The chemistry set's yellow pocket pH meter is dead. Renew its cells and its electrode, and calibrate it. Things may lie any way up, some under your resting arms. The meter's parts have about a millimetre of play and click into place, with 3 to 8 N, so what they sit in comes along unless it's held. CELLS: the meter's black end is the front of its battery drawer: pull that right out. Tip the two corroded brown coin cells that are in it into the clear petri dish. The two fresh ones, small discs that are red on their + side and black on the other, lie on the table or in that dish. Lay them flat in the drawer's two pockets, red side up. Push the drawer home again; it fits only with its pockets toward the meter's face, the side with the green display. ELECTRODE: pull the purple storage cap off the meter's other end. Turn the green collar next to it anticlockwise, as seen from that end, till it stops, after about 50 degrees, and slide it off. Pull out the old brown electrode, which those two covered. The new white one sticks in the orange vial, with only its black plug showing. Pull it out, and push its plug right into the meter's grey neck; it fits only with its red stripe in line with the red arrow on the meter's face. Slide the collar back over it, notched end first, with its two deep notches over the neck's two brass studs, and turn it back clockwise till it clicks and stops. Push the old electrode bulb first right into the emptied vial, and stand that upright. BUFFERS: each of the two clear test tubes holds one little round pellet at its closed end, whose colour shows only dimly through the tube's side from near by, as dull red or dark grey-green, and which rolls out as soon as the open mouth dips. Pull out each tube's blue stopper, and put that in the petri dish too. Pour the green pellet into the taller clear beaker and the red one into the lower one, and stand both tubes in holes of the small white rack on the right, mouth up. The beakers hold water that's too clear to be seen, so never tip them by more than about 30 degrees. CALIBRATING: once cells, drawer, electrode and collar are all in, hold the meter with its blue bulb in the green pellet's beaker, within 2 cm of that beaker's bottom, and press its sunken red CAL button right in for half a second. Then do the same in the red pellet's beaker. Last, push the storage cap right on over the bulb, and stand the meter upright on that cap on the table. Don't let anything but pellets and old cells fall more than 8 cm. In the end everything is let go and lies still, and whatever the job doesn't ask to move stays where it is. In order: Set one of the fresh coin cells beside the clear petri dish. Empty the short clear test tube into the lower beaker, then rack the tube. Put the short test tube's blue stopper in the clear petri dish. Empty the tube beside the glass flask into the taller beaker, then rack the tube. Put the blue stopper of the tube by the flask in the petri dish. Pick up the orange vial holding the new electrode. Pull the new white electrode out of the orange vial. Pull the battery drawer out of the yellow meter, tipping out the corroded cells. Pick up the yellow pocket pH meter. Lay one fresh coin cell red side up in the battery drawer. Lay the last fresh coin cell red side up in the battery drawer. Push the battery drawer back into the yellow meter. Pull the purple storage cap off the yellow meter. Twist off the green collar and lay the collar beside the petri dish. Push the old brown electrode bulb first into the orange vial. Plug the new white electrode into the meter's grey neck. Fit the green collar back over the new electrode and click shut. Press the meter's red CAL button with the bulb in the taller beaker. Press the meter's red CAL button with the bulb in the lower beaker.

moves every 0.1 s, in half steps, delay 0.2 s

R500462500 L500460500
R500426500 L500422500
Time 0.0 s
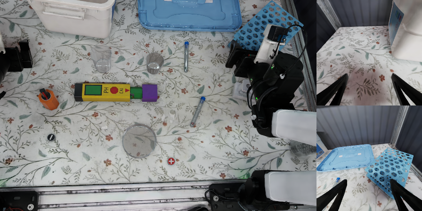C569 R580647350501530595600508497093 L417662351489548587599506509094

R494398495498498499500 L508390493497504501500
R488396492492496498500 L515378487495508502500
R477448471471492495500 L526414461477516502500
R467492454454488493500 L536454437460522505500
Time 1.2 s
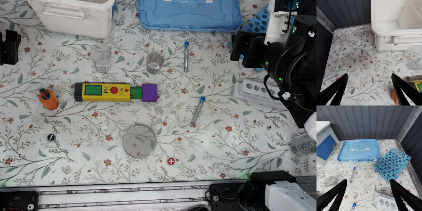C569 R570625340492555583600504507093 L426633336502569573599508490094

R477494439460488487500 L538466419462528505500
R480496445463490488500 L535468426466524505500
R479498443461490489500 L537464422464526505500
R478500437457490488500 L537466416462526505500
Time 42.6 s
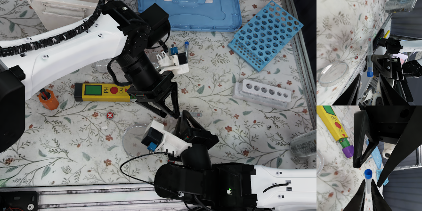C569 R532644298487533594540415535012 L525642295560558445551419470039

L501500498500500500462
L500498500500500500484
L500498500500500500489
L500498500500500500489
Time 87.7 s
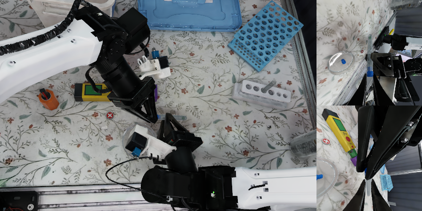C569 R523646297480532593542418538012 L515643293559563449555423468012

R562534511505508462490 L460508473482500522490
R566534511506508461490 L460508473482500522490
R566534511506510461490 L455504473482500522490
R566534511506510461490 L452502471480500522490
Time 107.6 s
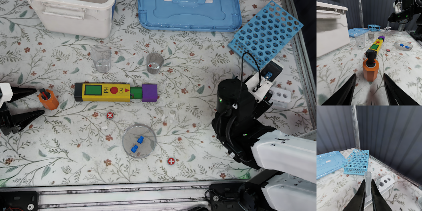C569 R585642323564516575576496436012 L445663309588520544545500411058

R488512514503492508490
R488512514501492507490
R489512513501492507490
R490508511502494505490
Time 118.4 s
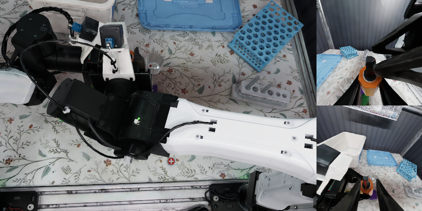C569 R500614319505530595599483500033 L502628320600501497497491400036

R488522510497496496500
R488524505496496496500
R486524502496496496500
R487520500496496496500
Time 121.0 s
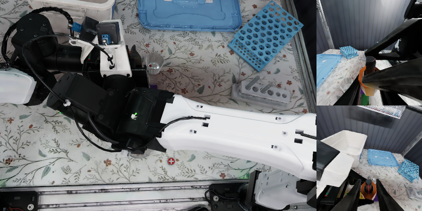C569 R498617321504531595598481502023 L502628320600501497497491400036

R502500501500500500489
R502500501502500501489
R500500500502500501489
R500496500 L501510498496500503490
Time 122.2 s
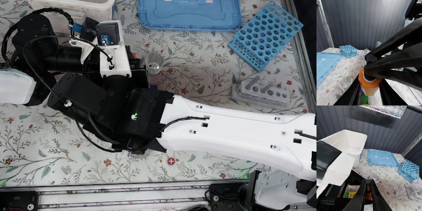C569 R498617322504532595598481502012 L502629320600502497497489401036

R496462503511504514490 L499560484471504513490
R498462504511506514490 L500554482472504511490
R499462502509506513490 L500548482475504510490
R499458502510506512490 L502542483478504509490
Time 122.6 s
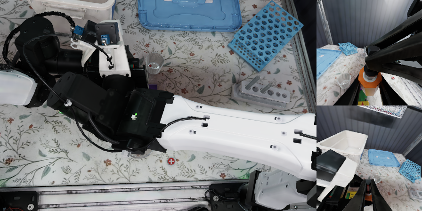C569 R498617322503531595598483503012 L502632319600504497498484401036

R502458501509504509490 L503520486487504505490
R504458502508504506490 L504504491495504502490
R504458502504504504490 L504502491497504501490
R504454502505504503490 L504502491
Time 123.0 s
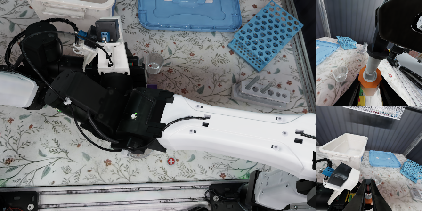C569 R497615322503530595599486501012 L502638318600507497499475403036

R504454502504504502490 L504500491
R508464502 L504500493
R511472501 L502498496
R512480499 L499498497
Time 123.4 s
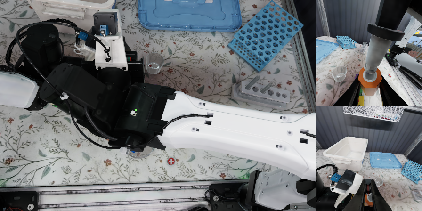C569 R495611323502529596599489501012 L502638318600507496499474403036

R512484499
R512484499
R509484500
R509484500
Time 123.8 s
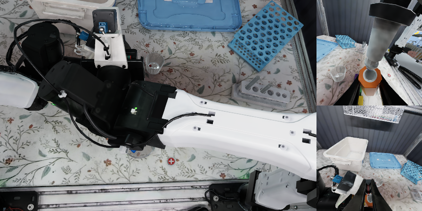C569 R496610323502529596599489501012 L502639317600508496498473404036

R509484500
R507488499
R505492498
R504494500
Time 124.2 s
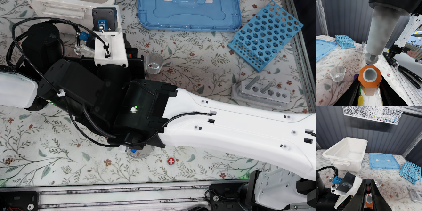C569 R496609323503528596599487500012 L502638317600508495497473404036

R503496499
R500496500
hold
hold
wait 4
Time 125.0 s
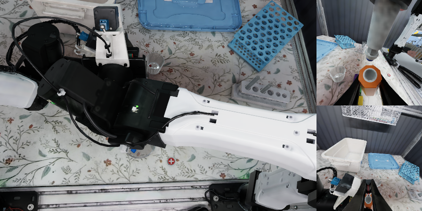C569 R497608323504528596599487499012 L502638317600508495497473404036

hold
R497498487
R495496478
R519486462501496498490 L490502497511500496490
R545482451502494496490 L480506495522502491490
R554486458501496494490 L478508491523502489490
R568490467502496492490 L476518490528504489490
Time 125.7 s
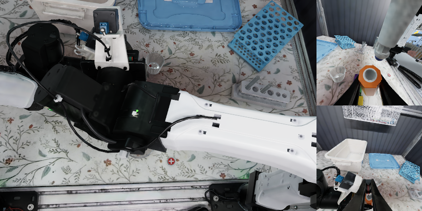C569 R497606319502527596599490501012 L502638317600507495497475403036

R572500476501494489490 L479520488532504489490
R563512480498492486490 L484516488531504491490
R563502482499492488490 L490518484536504491490
R560498483500490491490 L495520482539506493490
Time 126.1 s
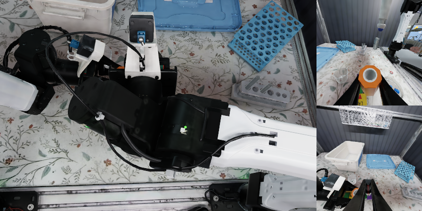C569 R509600314500526597600491502012 L499639316600503494494488401036

R554508486499490488490 L497522483534506495490
R527514491497492487490 L519532476536508500490
R499520497496492489490 L540540469538510503490
R484532501495492487490 L563548467528512512490
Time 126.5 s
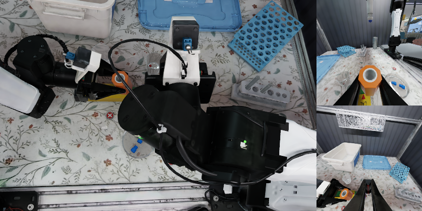C569 R520597312498524597600492504012 L498640314600500491491504400036

R484532501495494488490 L580552470516510517490
R484532501495494488490 L578550483509506522490
R486530502494494490490 L578548487502502523490
R487528500494494490490 L578546487496502527490
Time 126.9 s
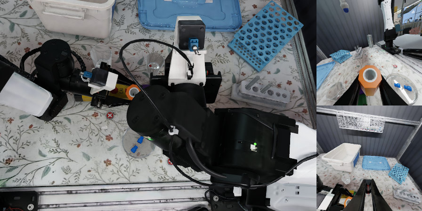C569 R521595311497523597599491505012 L508644307598505482481523404036

R488522501495496493490 L580542486494502526490
R493512501 L581544485488502528490
R497506501 L581548485486502529490
L580556484483502530490
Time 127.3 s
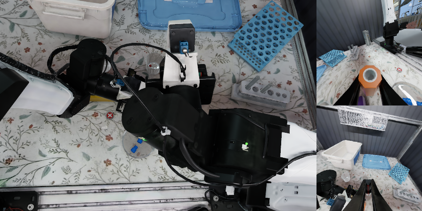C569 R520599311496525597599487507012 L522647304596514477474523406036

L580560484480502530490
L578560483480502530490
L579556481480502530490
L572556482481502529490
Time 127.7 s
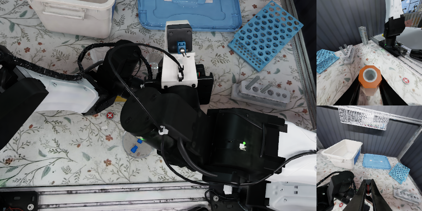C569 R519599311496526597599487508012 L536649301593522471467517407036

L563556482479502528490
L550556485480502526490
L537550489482500522490
L519552494487498518490
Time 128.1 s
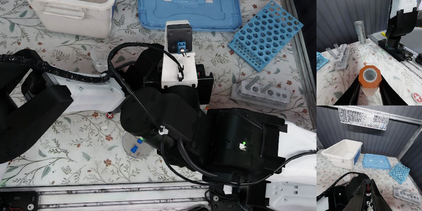C569 R519599311496526597599487508012 L549653298590529466462510408036

L507554495489498513490
L502554496492496512490
L502550496494496508490
L504544497495498506490
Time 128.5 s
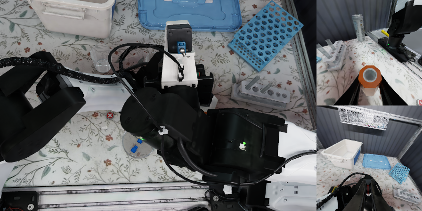C569 R520599311496526597599487508012 L552657298588532464461504408036

L504536497496498504490
L504538497496498504490
L504534497
L504530497
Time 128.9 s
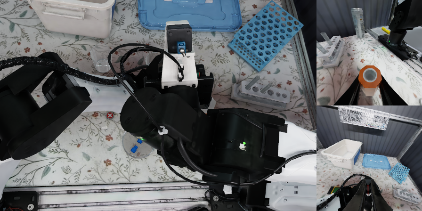C569 R520599311496526597599487508012 L552661298587534464461502408036

L504530497
L504526497
L504524497
L504524497
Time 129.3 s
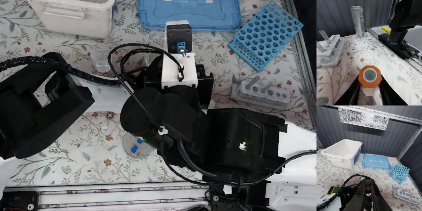C569 R520599311496526597599487508012 L552663298587534464461502408036

L504524497
L504524497
L502520496
L502510496
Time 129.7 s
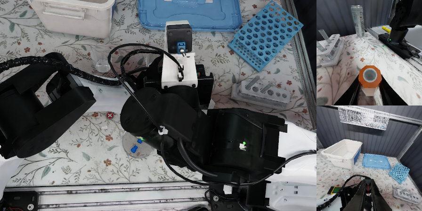C569 R520599311496526597599487508012 L552664298587534464462501408036

hold
hold
hold
hold
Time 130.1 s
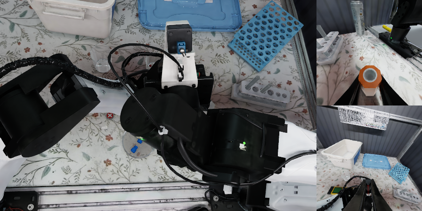C569 R520599311496526597599487508012 L552665297587534465462500407036

hold
L498502499500500500527
L498502499500500500527
L498502499500500500524
L498504499
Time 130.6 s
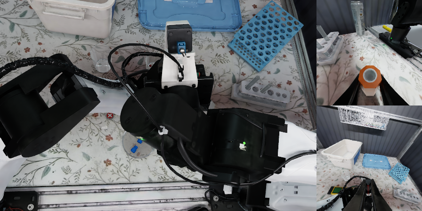C569 R520599311496526597599487508012 L552665298587534465462501407050

L496504498
L496504498
R487498478491498500490 L480488508
R473498455482496500490 L464472518
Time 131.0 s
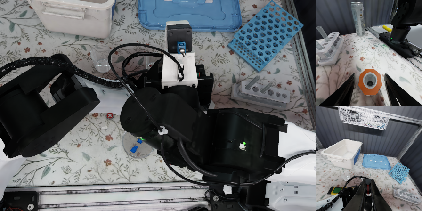C569 R520599311496526597599487508012 L552665298587534465462501407062

R466500434470496498490 L444460523499498502500
R473508420461496498490 L429440527503496499500
R494522426456498494490 L417434523506492496500
R514534436453500490490 L413440513507490495500
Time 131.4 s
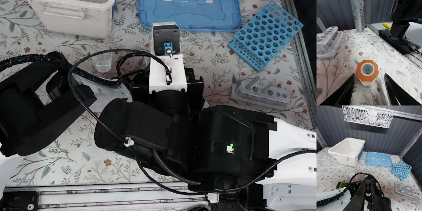C569 R513597306494533594599489510012 L547667298587537466464497407062

R522534446454500488490 L415456505506488496500
R523534453453500490490 L417462501508486497500
R523534458453500490490 L419458502511482496500
R524534461453498490490 L424452505515480496500
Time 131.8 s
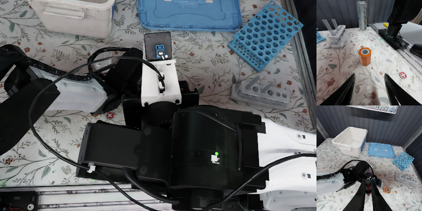C569 R512598298493550586599492512012 L532663299588539472471496404062

R525538468453498490490 L429448498515476496500
R527540473453498490490 L433448491515474496500
R527538478455498491490 L436452484513472497500
R526536479454496493490 L446448478509472500500
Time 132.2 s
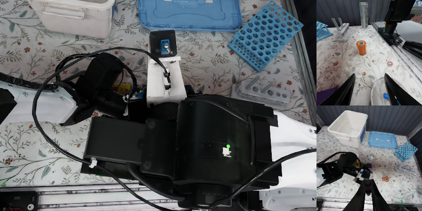C569 R514602294495566575599493513012 L519659296589541481480498402062

R527534482453494495490 L454446471507470499500
R527532482455494496490 L460446464504472500500
R526534484454492497490 L460450455501472503500
R525538486453490499490 L461452454496474504500
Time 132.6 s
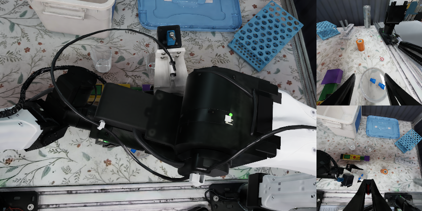C569 R518608295499579561599493511012 L509653289591542494493502400062

R522540487456490498490 L458460454492474507500
R516546486455490500490 L451468455491478509500
R509548487453490501490 L442476455490482511500
R504548488454490502490 L438482458489488513500
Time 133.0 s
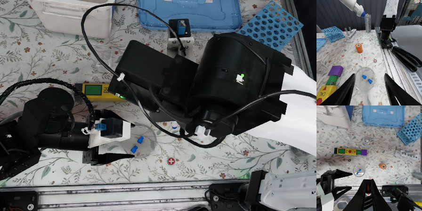C569 R522613296501589545599494509012 L504643280592539504502504400062

R492562494450492502490 L454498471489492513500
R482576496444492501490 L472516484488494514500
R467588499438494503490 L486522493489496513500
R454590497437494506490 L492516498493496510500
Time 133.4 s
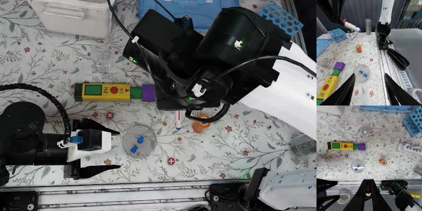C569 R525618298501595530600496507012 L497636274592538508507505400062

R457560488453492510490 L495506502497496505500
R447548485460492514490 L496502503
R435540488463494515490
R430546492462496513490 L501496503
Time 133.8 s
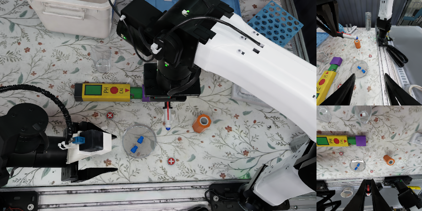C569 R521633302504600502600496505012 L495640273589544507508500400062

R426554492471496510490 L502494501
R425550485479496510490 L502492501
R419544484488496512490 L502492501
R430530483490496511490 L501492503
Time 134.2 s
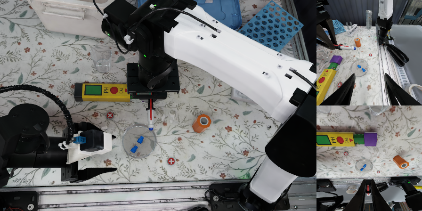C569 R513642304502599489600498505012 L495640273589546508509499400062

R425532480491496509490 L502492501
R422534481490498506490 L502492501
R411540481490498506490 L502492501
R430534479490498506490 L502494501
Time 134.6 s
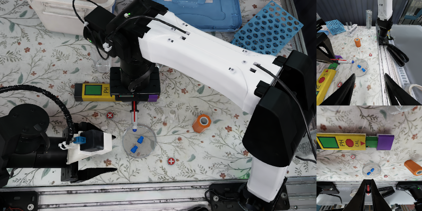C569 R503649305500599489600500506012 L495640273589546508509500400062

R432532475491498504490 L502494501
R427530475491500504490 L502496501
R413534477491498504490 L502496501
R434530472489498504490
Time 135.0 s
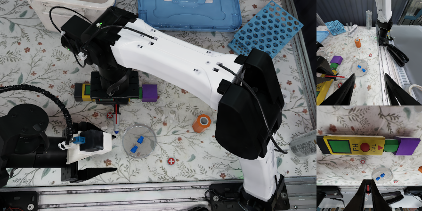C569 R492655305500599489600501506012 L495640273589545508509500400062

R439532470488498501490
R444528470488500501490
R439528470488498501490
R452528463487498498490
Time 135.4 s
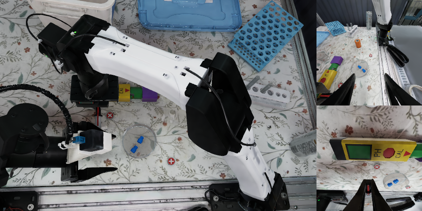C569 R481661305498599490600503506012 L495639273589545508509500400062

R474518462486498497490
R493518465486498497490
R503520468486498497490
R504526470487498496490
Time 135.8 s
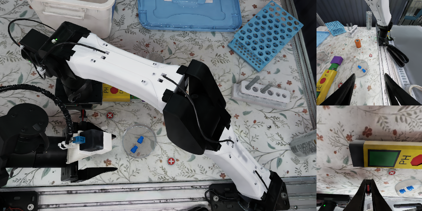C569 R473665305496599490600504506012 L495639273589545508509500400062

R502532470487498496490
R501532471487496498490
R501532471487496498490
R501530471487496498490
